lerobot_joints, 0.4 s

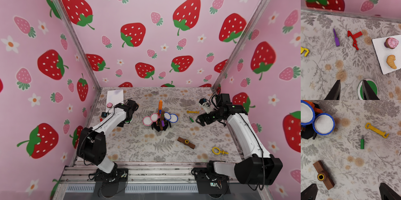R joints -2 74 71 -66 -15 -26, 284 -275 199, 37 24 -90, 46 -89 -5, 92. L joints -21 92 70 -67 -43 -110, 302 310 147, 26 62 -74, 96 -10 26, 34. Camera -118 62 886, 63 0 -78, -1 -100 -1
{"right_j1.pos": -1.8, "right_j2.pos": 73.9, "right_j3.pos": 71.4, "right_j4.pos": -65.6, "right_j5.pos": -14.5, "right_j6.pos": -26.3, "right_grip.pos": 96, "left_j1.pos": -20.9, "left_j2.pos": 91.6, "left_j3.pos": 69.8, "left_j4.pos": -66.8, "left_j5.pos": -42.5, "left_j6.pos": -110.4, "left_grip.pos": 35}

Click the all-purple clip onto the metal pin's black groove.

{"right_j1.pos": -1.6, "right_j2.pos": 73.6, "right_j3.pos": 72.2, "right_j4.pos": -65.1, "right_j5.pos": -13.2, "right_j6.pos": -25.6, "right_grip.pos": 97, "left_j1.pos": -11.1, "left_j2.pos": 100.5, "left_j3.pos": 69.4, "left_j4.pos": -67.3, "left_j5.pos": -42.2, "left_j6.pos": -109.8, "left_grip.pos": 36}
